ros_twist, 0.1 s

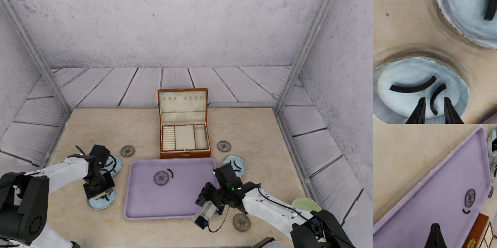R 200 -108 64, 16 62 -77, 45 64 62, 0. L 252 260 19, 2 -1 -100, 50 -86 2, 24. Camera -120 -51 869, 66 -2 -75, -1 -100 1

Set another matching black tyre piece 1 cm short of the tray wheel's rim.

right_twist: {linear: {x: 0.000, y: 0.000, z: 0.000}, angular: {x: 0.00, y: 0.00, z: 0.00}}
right_gripper: {position: 0.000}
left_twist: {linear: {x: 0.002, y: 0.000, z: 0.004}, angular: {x: 0.00, y: 0.00, z: 0.00}}
left_gripper: {position: 0.024}
